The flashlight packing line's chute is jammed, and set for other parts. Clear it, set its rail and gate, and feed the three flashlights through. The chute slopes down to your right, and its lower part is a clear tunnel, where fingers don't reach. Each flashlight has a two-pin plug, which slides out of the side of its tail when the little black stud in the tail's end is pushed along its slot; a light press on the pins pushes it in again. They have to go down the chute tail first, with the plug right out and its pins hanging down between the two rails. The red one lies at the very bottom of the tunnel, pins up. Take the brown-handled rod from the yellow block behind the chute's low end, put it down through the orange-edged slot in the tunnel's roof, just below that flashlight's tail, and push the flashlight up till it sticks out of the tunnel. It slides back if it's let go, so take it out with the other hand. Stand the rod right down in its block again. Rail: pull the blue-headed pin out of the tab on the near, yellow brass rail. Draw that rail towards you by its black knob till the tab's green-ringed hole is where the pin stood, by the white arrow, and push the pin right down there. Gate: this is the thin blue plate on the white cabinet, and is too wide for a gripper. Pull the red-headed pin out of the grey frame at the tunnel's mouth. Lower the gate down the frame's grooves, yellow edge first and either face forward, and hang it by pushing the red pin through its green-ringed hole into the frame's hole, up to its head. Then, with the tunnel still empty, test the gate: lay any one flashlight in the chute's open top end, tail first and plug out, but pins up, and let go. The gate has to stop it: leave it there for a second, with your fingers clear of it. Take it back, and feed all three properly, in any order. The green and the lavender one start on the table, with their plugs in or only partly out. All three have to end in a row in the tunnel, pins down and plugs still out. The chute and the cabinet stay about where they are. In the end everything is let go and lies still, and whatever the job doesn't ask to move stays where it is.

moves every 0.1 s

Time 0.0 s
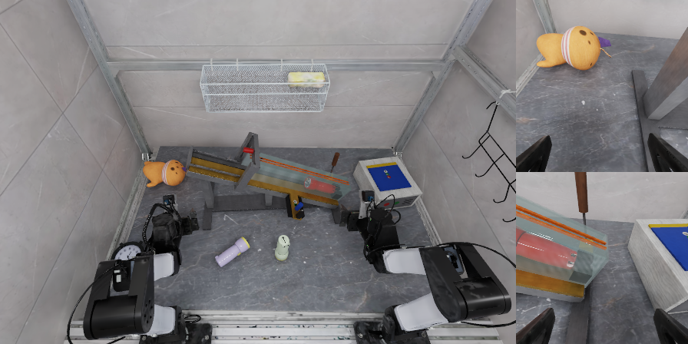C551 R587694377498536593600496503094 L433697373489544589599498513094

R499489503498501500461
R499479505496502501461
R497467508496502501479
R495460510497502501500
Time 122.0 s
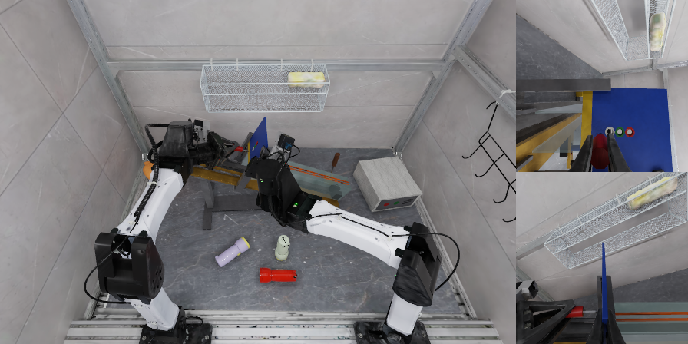C551 R506628383492508599590544503004 L485640397572535559542409502016

R489519502497498497496 L501499502
R489519502497498497496
R489519502497498497496
R489519502497498497496
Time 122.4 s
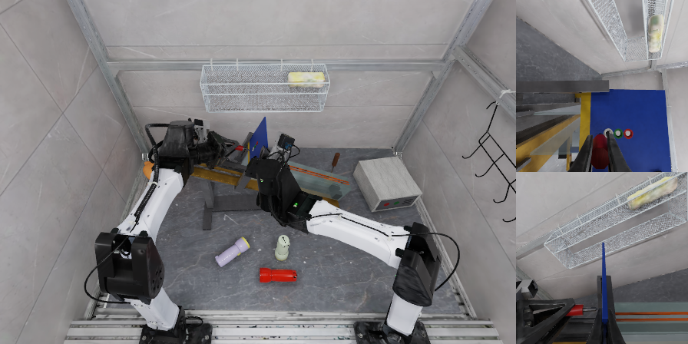C551 R506628383492508599590544503004 L485639397572535560542409501016

R489519502497497497496
R490517502497498497496
R493511501498498498496
R496506501
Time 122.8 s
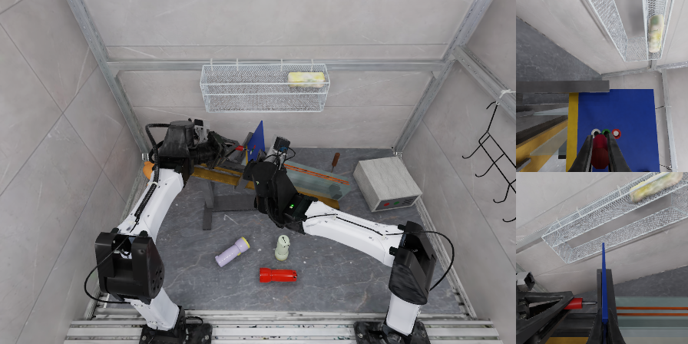C551 R504632383491510599591542503004 L486639397572534560542409501016

R497505501
R497505501
R497505501
R497505501
R497505501
R497505501
R498504501
R498504500
hold
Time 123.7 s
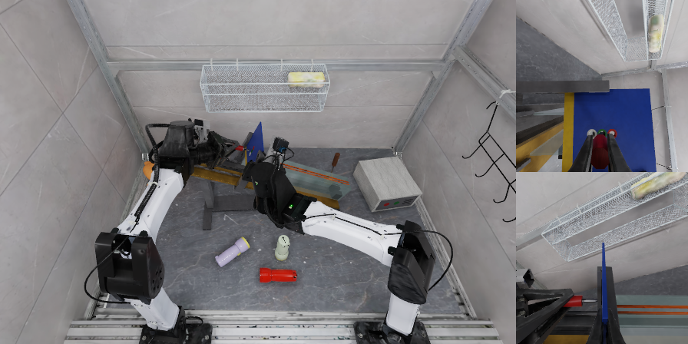C551 R504633383491511599591542504004 L486639397572534560542409501016

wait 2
L502501500
L505502500
L506502500
L507502501
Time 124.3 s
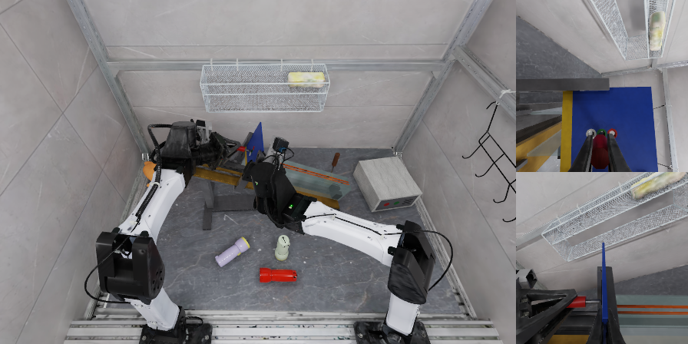C551 R504633383491511599591542504004 L487640397572535560542409501016

L506502501
L506502502
R500500500 L506503502
R500500501 L506503502
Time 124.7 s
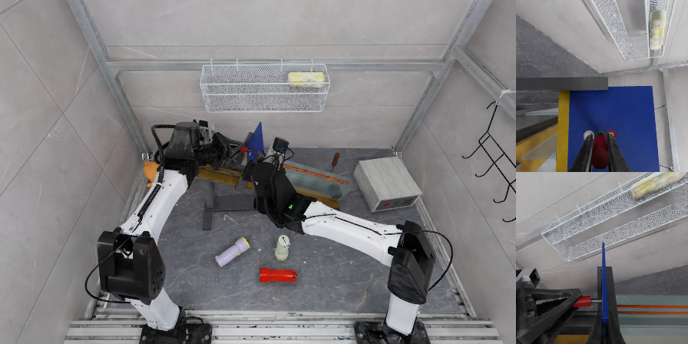C551 R504633383491511599591542504004 L489640397572535560543409501016

L507504502
L508505502
L510505501
L511505501
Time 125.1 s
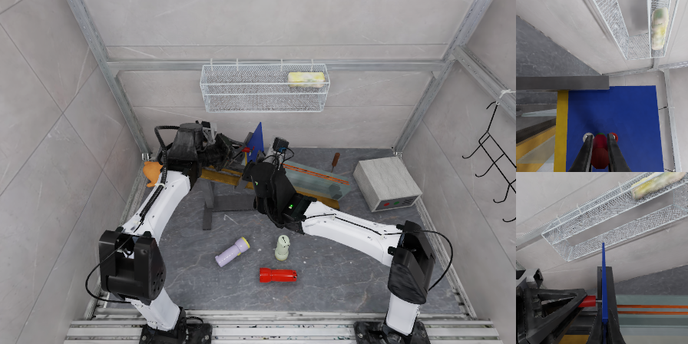C551 R504633383491511599591542504004 L491641397571535561543410502016

L511505502
L511506502
L509505501
L508504501500503499490
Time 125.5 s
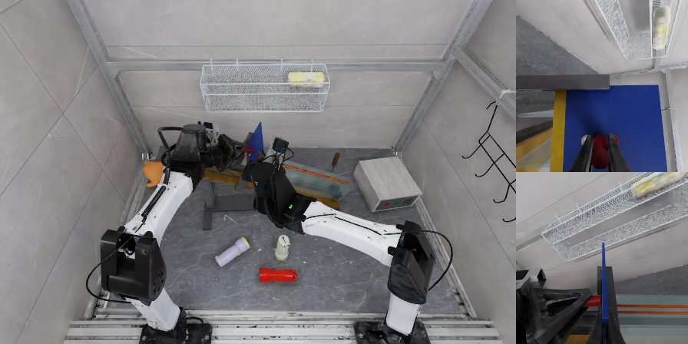C551 R504633383491511599591542504004 L492642397570535562543410502016

L507503501500503499490
L506503501500503499490
L506503501500503499490
L506503501500503499490
L506503501500503499490
L506503501500503499490
L506503501500503499490
L505502501
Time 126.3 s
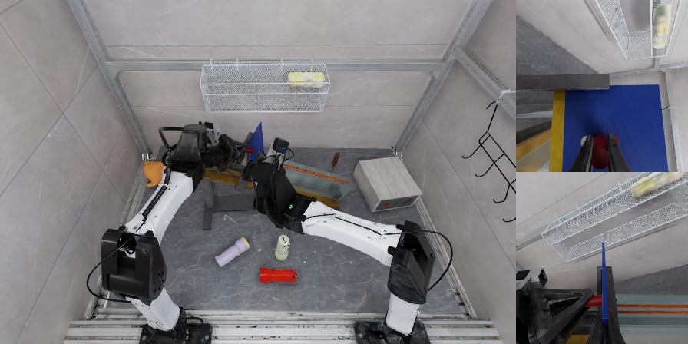C551 R504633383491511599591542504004 L493642397571535561543410501016

L504502501
L504502501
L504502501
L504502500
L504502500
L504502500
L504502500
L504502500
L504502500
